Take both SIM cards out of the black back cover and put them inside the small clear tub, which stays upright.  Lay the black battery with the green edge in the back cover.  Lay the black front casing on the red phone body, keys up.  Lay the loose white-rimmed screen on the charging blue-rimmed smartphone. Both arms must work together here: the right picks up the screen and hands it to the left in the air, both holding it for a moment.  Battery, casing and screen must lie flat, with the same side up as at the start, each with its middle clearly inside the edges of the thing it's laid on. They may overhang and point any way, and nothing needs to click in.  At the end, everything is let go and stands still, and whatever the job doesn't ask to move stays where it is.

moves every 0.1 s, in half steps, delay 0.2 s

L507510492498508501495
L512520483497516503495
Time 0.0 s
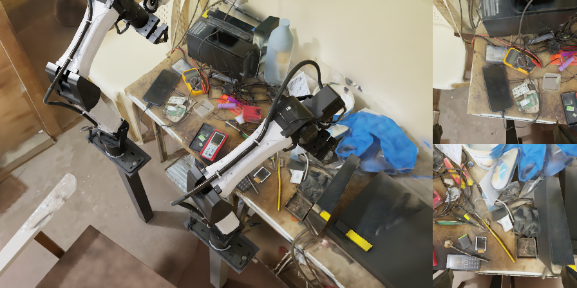C559 R563728388532587537574501433092 L458725481530589535575501434092

L529546461493538508492
L543562442491560510492
L556578421490580514492
L563584410491592514492
L567590405493598517492
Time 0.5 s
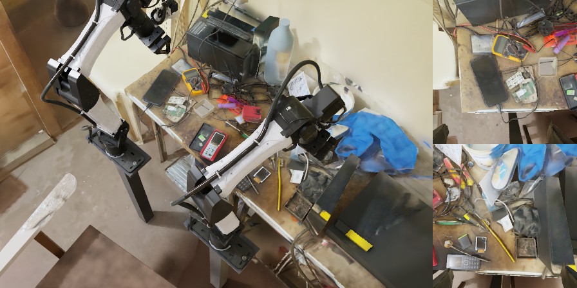C559 R563728388532587537574501433092 L463738474529594520557500418079

L564592407497600518492
L562596408499600518492
L561602410499600523492
L559606411503598526492
L555606414507598525492
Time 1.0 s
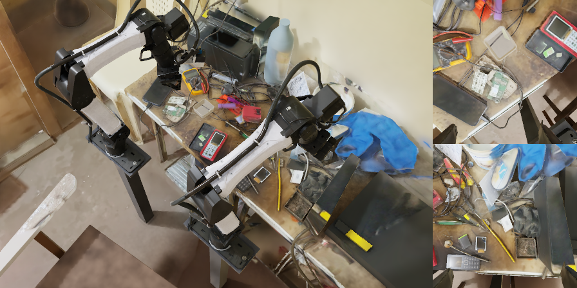C559 R563728388532587537574501433092 L477758454520598497494498400064

L552604418511596524492
L552604420516596524492
L540602437515580519492
L527598454514562515492
L508574480512538510492
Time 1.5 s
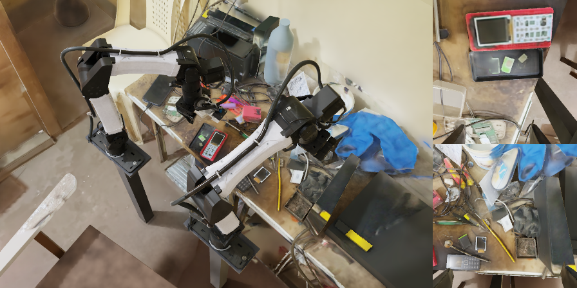C559 R563728388532587537574501433092 L491781435502600495436497424048

L500554492506520506492
L498528499503510503492
L498514499501506502492
L498506499502504501492
L499506498502504501492
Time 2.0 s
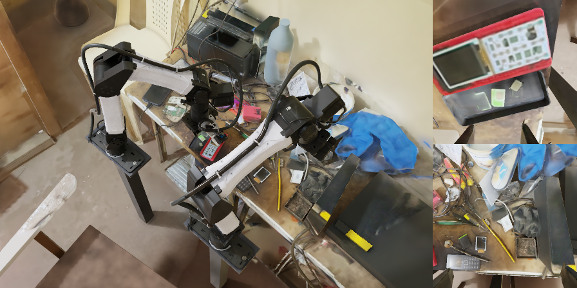C559 R563728388532587537574501433092 L492791433497600499425497434033

L499506498502504501492
L501504498502504501495
hold
hold
hold
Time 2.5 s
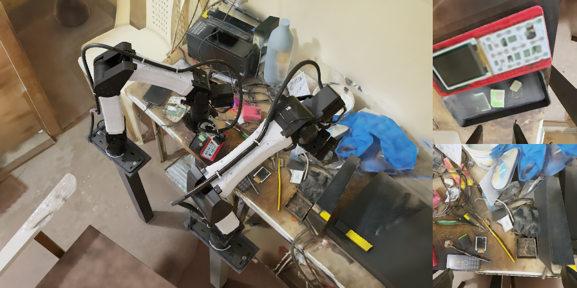C559 R563728388532587537574501433092 L492792433497600500424498435023

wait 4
L501510498
L502518499
L501530498500502500500
L501536498
L498534499
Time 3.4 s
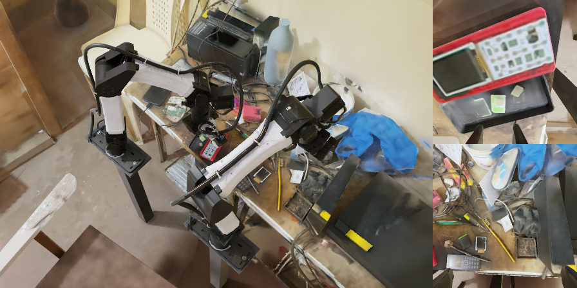C559 R563728388532587537574501433092 L493795432498600500424499435023

L496528499
L498520499
L498516499
L498508499
hold
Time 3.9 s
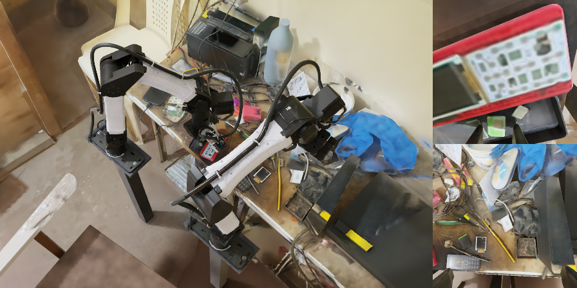C559 R563728388532587537574501433092 L492801432498600500423499436023

hold
hold
L500500500499500502495
L500500500499500502495
L499500502500500500492
L499500502500500500492
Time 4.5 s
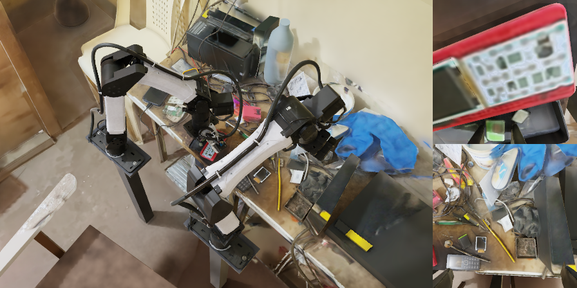C559 R563728388532587537574501433092 L492801432498600500423498436018

L499500502500500500493
L500498500500500500494
L506486502499500496495
L510474503501500490495
L518458503501500482506
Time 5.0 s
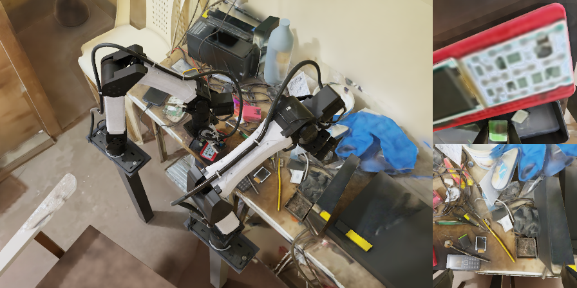C559 R563728388532587537574501433092 L492801432498600500423498436014

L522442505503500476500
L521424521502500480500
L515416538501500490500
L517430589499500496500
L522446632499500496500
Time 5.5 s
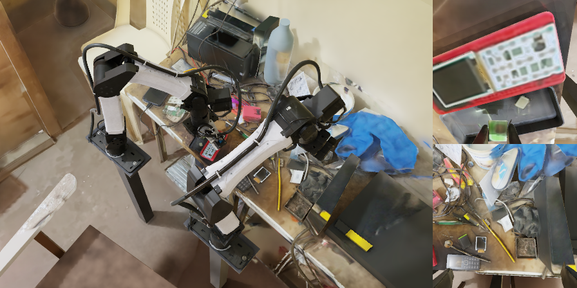C559 R563728388532587537574501433092 L492794433500600501422501437014

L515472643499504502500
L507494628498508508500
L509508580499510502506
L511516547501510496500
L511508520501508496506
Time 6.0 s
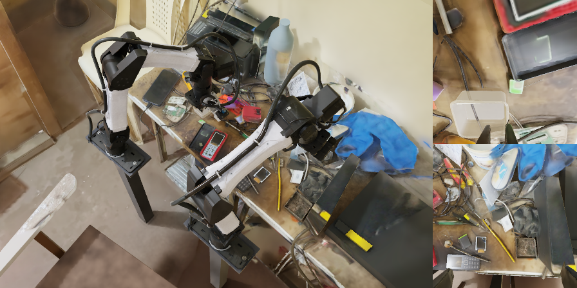C559 R563728388532587537574501433092 L493791458495600499424496435009

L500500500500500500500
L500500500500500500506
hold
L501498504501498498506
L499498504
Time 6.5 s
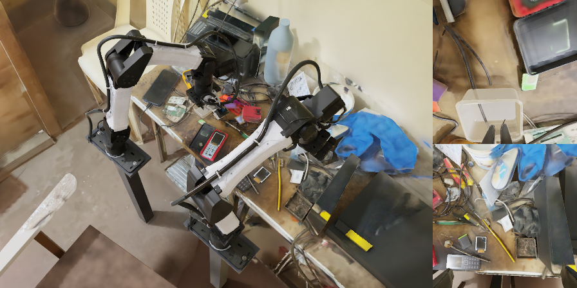C559 R563728388532587537574501433092 L494793459496600499422496438003

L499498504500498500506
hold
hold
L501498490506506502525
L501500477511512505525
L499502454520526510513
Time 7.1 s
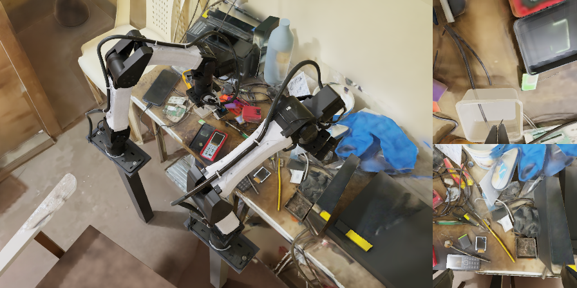C559 R563728388532587537574501433092 L494793459495600500422496438012

L501500435528536513500
L502494444529534509500
L503486463526526504500
L504480489520512498500
L504480501514502494500
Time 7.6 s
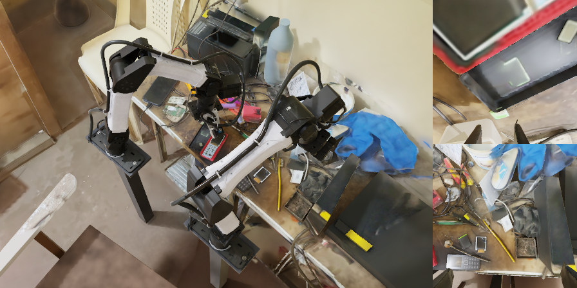C559 R563728388532587537574501433092 L493796447486598513410493457025

L505480506509498492500
L506480502507498492500
L506482500505498491500
L506482500505498491500
L506484500502498492500
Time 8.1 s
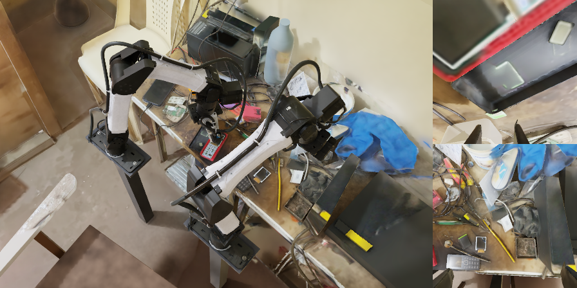C559 R563728388532587537574501433092 L493795447486597518409494459025

L502492499
hold
hold
hold
L499510502502498501500
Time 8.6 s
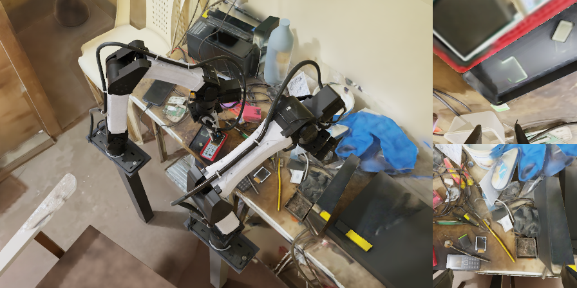C559 R563728388532587537574501433092 L494794447489598519409498458025

L499522504504494501500
L496532507504492501500
L493540508503492503500
L489540507500494506500
L488538507500496508500
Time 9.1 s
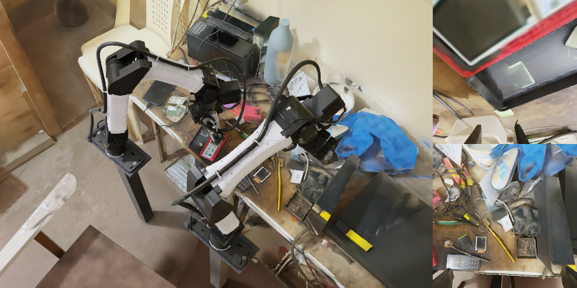C559 R563728388532587537574501433092 L495796448492597521411502455025

L488532507499498510500
L488526507499498510500
L490522505500498508500
L490520505498498508500
L490520505498498508500
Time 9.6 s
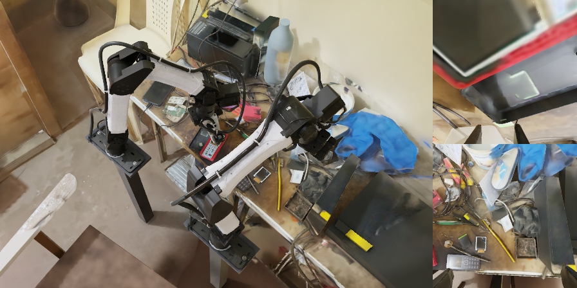C559 R563728388532587537574501433092 L494798448491597521411502455025

L490520505498498508500
L493516504498498508500
L495508503
L497502503
hold
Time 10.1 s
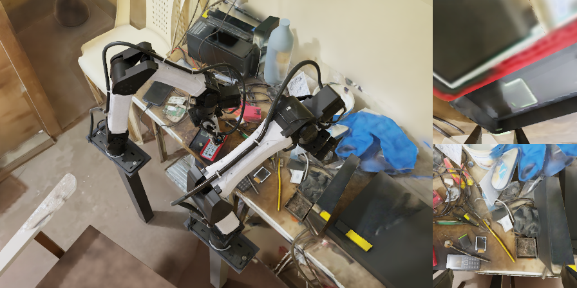C559 R563728388532587537574501433092 L493801448488597521411499455025

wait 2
L504498501
L504498501
L504498501
L504498499
L504498499
L504498501
L504498501501502498495
L504496501501502498495
L502496501501500498492
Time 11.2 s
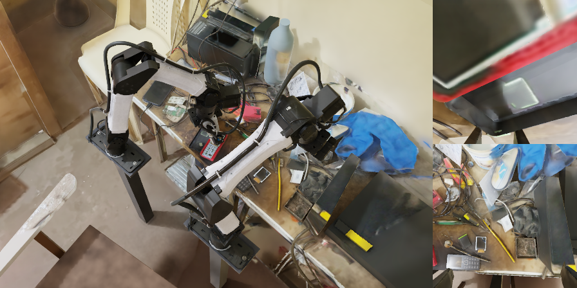C559 R563728388532587537574501433092 L493801448488597520411498454023

L502496501501500498492
L502496501501500498492
L502496501501500498493
L502488499501500498495
L501478498501500498506
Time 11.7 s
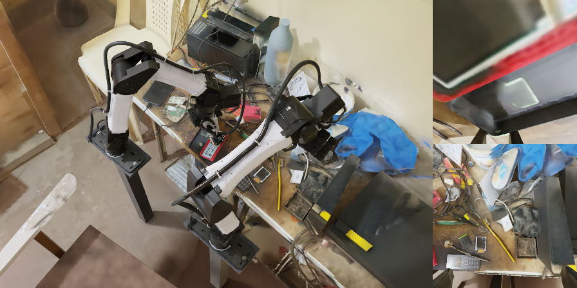C559 R563728388532587537574501433092 L493801448488597520411498454017

L499456496495498496500
L500438492490496491500
L509432517484488483500
L513438540478480477500
L512462562473476477500
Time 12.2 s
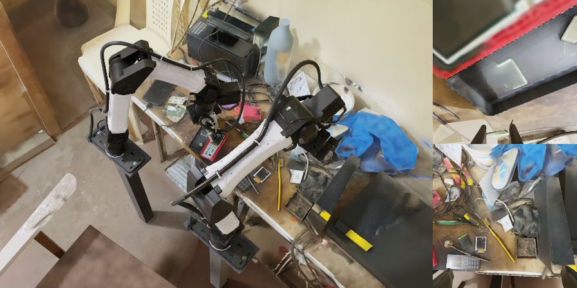C559 R563728388532587537574501433092 L492794449487598517413497451017

L511480566473478479500
L512500541479488485500
L508520515483496493500
L504526493486502498500
L505518491490502497500
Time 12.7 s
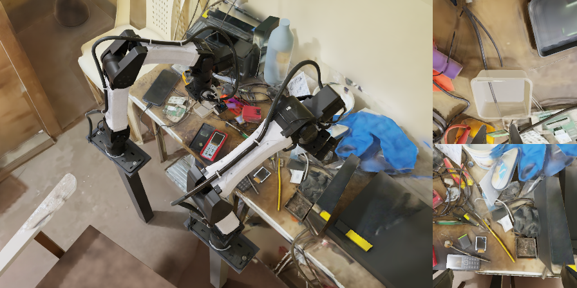C559 R563728388532587537574501433092 L493790462497600505422500437017

L500512492494502498500
L499510491494502500500
L499512491496502501500
L499512491
L496510493
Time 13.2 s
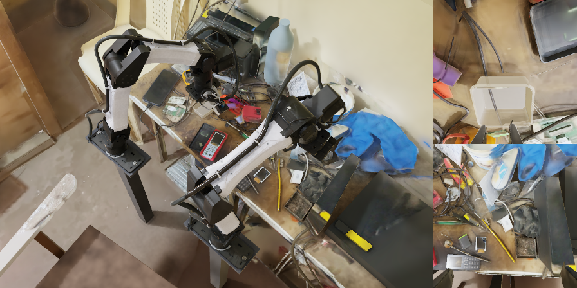C559 R563728388532587537574501433092 L494791462498600502422500437017

L494510492
L494510494
L495508494
L497504497
hold
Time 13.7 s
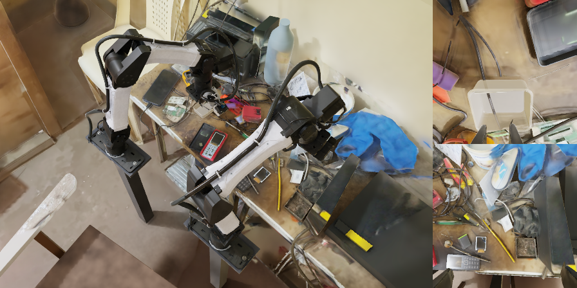C559 R563728388532587537574501433092 L494792461498600501422499438017

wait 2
L499508502
L498516501
L498526501
L496532501
L498528501
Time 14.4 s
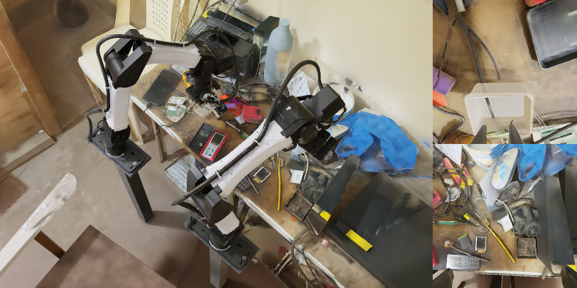C559 R563728388532587537574501433092 L494794461498600501422499438017

L496522501
L497512503
L497504503
hold
hold
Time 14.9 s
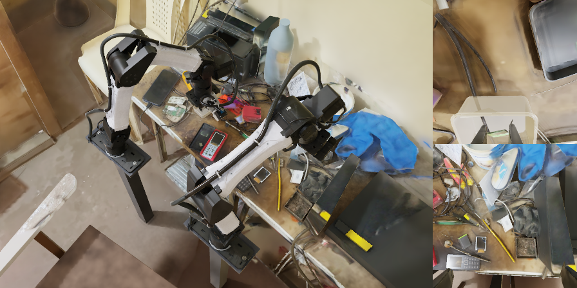C559 R563728388532587537574501433092 L494799461498600501421499438017

hold
hold
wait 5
L502500501500502500514
L500500500500502500510
hold
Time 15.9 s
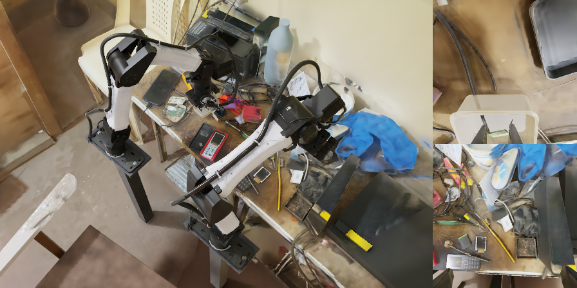C559 R563728388532587537574501433092 L493799462498600501422499438022

L500498500
L504486501502500494500
L509474505505500491500
L511458505507500485500
L515442507510500482500
L513432485509500484500
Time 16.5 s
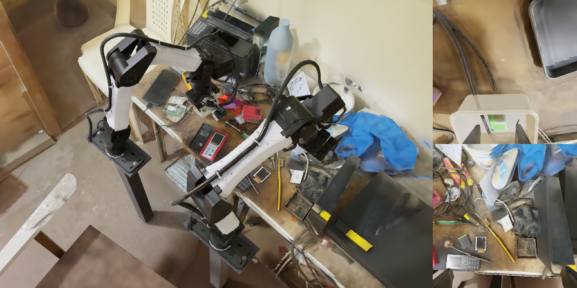C559 R563728388532587537574501433092 L494798462498600501421499438027

L509436463505500491500
L500452418501500498500
L499466380500500500500
L493474360499498502500
L485480357499494504500
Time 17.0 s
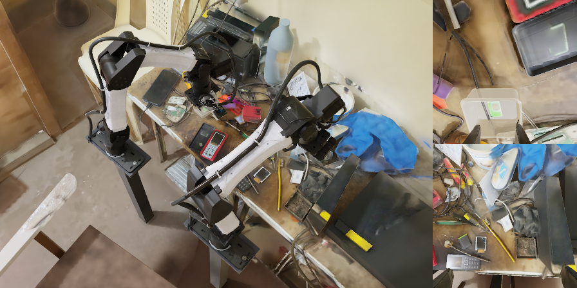C559 R563728388532587537574501433092 L495790452502600502419503441027

L485498385499490504500
L486516408499488502500
L489524446500488500500
L498522472501490496500
L502510488501492496500
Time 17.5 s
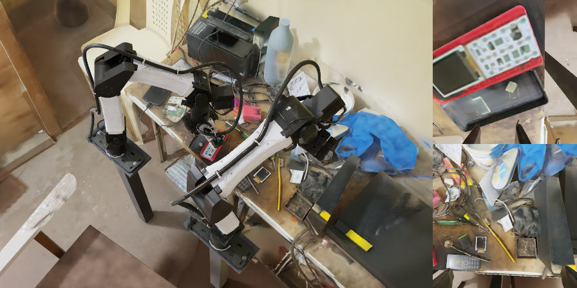C559 R563728388532587537574501433092 L491793429496600501418497443027

L499502489
L501498490
L501498490
L501498490
L501498490
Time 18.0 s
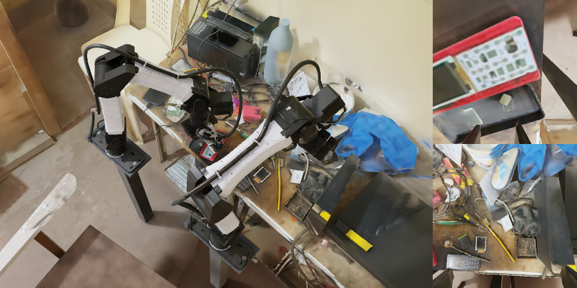C559 R563728388532587537574501433092 L491795429497600501420498440027

L500498492
L501496496
L502496501
L502496501
L502496501
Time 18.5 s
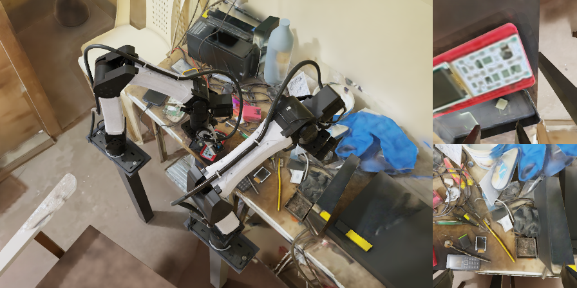C559 R563728388532587537574501433092 L491795428497600501420498440027

L502496501
L502496501
L501496502
L501496502
L501496502
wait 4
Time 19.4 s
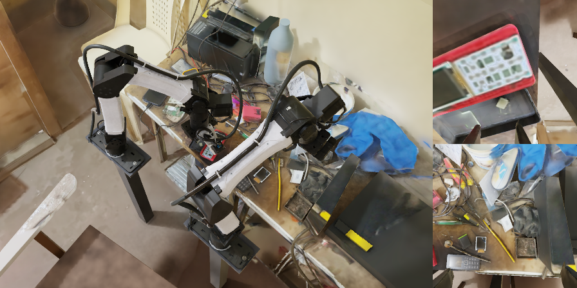C559 R563728388532587537574501433092 L491795428498600501420499440027

L500510500500500500495
L498520499498502499495
L496530499
L492534498
L492534498
L490534497498500506500
L490528497498500508500
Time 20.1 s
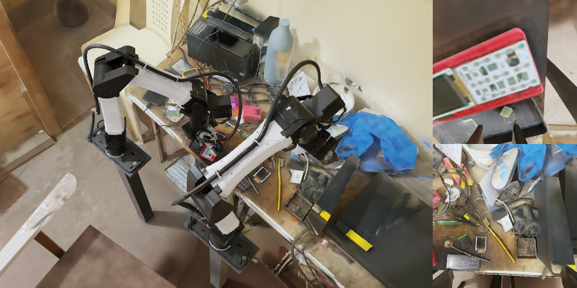C559 R563728388532587537574501433092 L492798428502600501420502440022

L490524499497500510500
L490520497498502508500
L490518497498502508500
L490518497498500508500
L492518498498500508500
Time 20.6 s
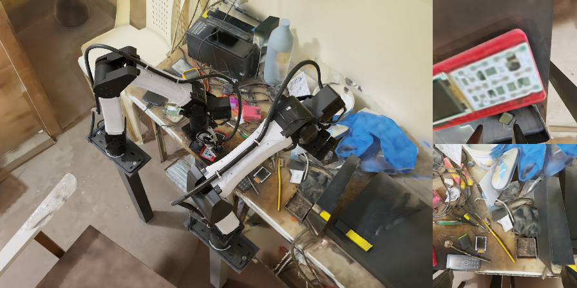C559 R563728388532587537574501433092 L492799428502600501420502440022

L492516498498500506500
L494510498
L498504499
hold
hold
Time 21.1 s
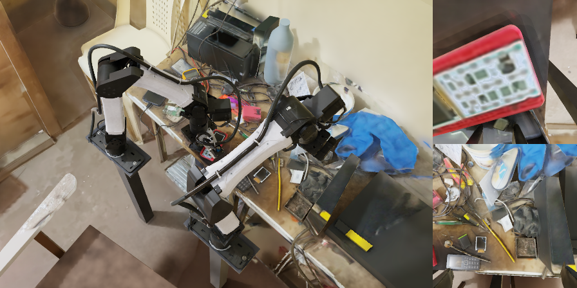C559 R563728388532587537574501433092 L491801428499600501420500440022

L501500498499500502495
L501500498499500502495
L502500501500500500492
L502498501500500500492
L504498501500500500494
L503498503502500501495
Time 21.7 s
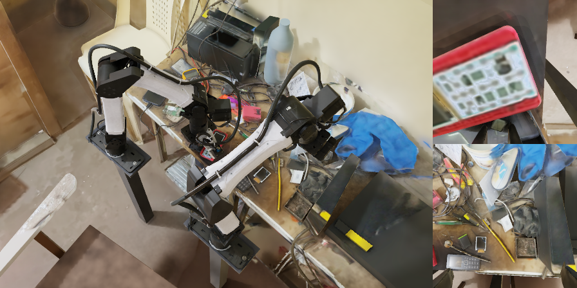C559 R563728388532587537574501433092 L491801427498600500420499440013

L510486503502500494495
L515474505502500488495
L520458504504500480506
L526442504504500474500
L524422518503500478500
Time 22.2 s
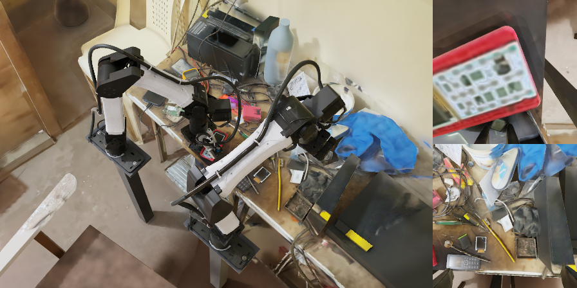C559 R563728388532587537574501433092 L491801427499600500420499440013

L518414531502500486500
L515430574502502494500
L515448613502502494500
L508466636502504501500
L500480636500508506500
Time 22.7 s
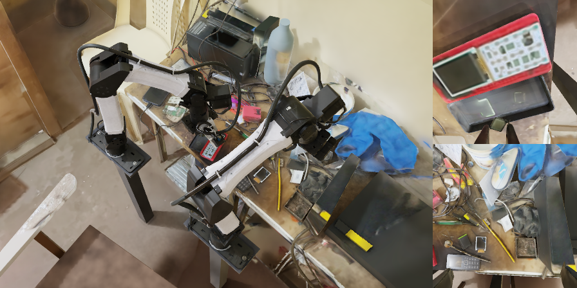C559 R563728388532587537574501433092 L494790438504600501422504438013

L500492617500512506500
L501496605501512504500
L502506563501512502500
L502514534502510501500
L502506513502508499500
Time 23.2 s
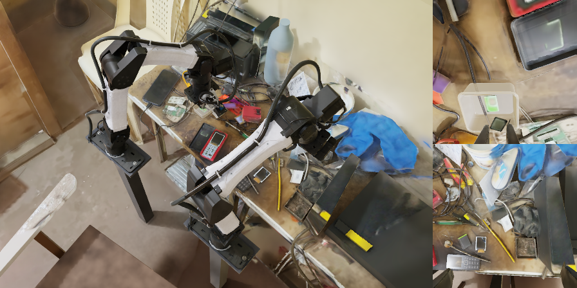C559 R563728388532587537574501433092 L493791461498600500422498438013

L501498511
L498494508
L498494508
L498494508
L498494508
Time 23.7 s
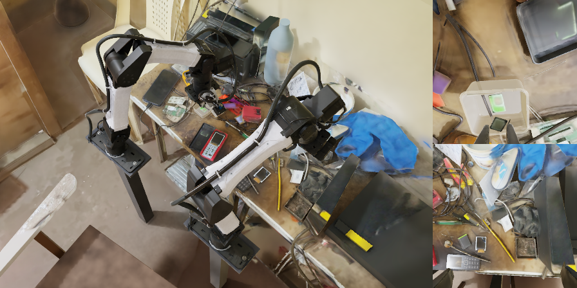C559 R563728388532587537574501433092 L493793461497600500419498441013

L498494506
L501494504
L501494502
L502496501
L502496501
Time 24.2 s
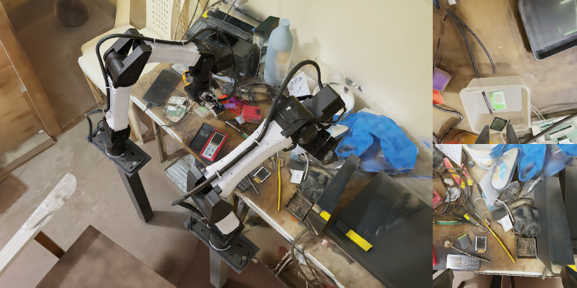C559 R563728388532587537574501433092 L493793462497600500419498441012

L502496501
L500496500
L500496500
L500496500
L500496500
L500496500
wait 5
L501508498
L503516497
L501528496
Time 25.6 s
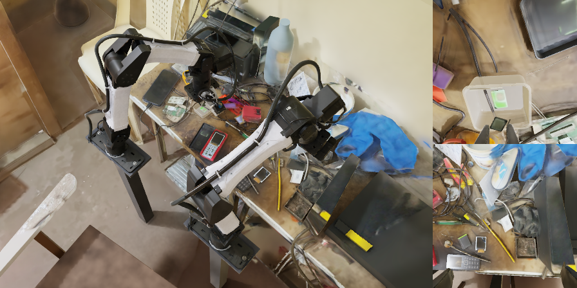C559 R563728388532587537574501433092 L493792463498600501419499441012

L496538493
L492540491
L490540491496500507500
L490532491496500507500
L491530489495500509500
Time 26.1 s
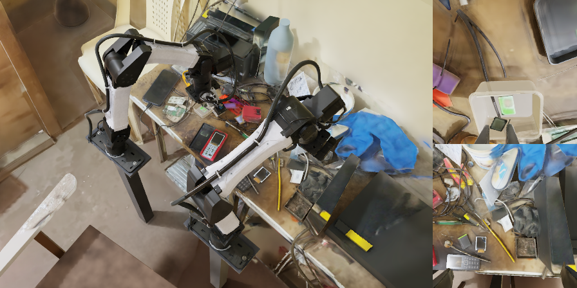C559 R563728388532587537574501433092 L495795463502600503419503441012

L490526491495500509500
L492526491496500507500
L492526491496500507500
L491526489495500509500
L492522491496500507500
